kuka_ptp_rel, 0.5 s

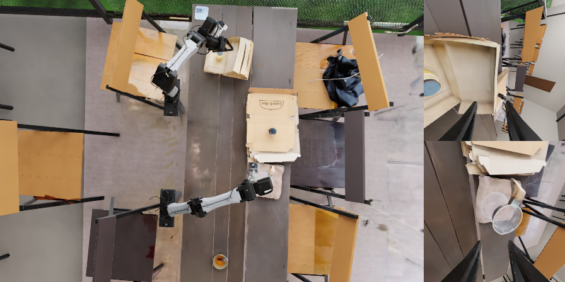R joints 21 132 142 -84 6 -71, 469 -149 197, 29 1 -96, 96 1 29, 46. L joints 56 88 70 -42 45 -36, 298 539 210, 78 -11 -61, 60 -13 79, 47. Camera 228 8 1987, 0 3 -100, 100 4 0

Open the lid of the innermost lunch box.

R: GRIP(46.2)
L: PTP_REL {A1 -0.49, A2 -0.26, A3 0.00, A4 0.26, A5 -0.53, A6 -0.20}
L: GRIP(46.2)
